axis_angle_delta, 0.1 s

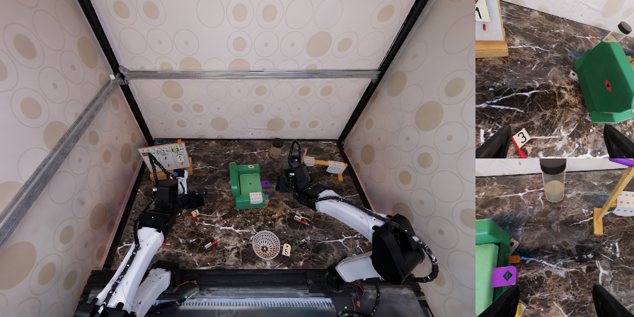R 370 -161 141, 74 0 -67, -3 -100 -4, 72. L 287 228 175, 74 -31 -60, -12 -93 34, 95. Camera -123 63 884, 64 -1 -77, -1 -100 1

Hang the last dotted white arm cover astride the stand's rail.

right position: -4.7 3.2 0.0; rotation: -0.59 0.62 -0.52 2.5; gripper: 7.4
left position: 0.0 0.0 0.0
